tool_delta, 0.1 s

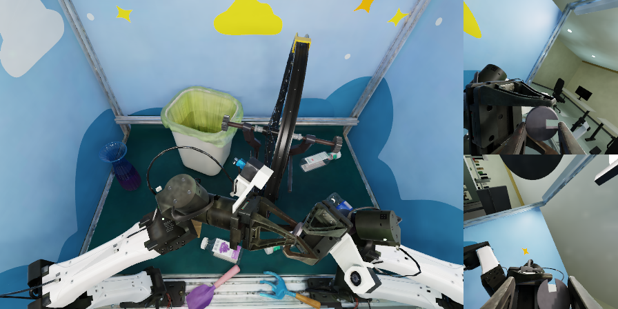R 124 376 118, -75 -54 -38, 40 -83 38, 53. L 110 372 132, 91 -23 -36, -42 -51 -75, 31. Camera 870, 3 79 62, 100 -3 0

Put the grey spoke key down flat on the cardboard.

R500504494497500499501 L498506498497499502495
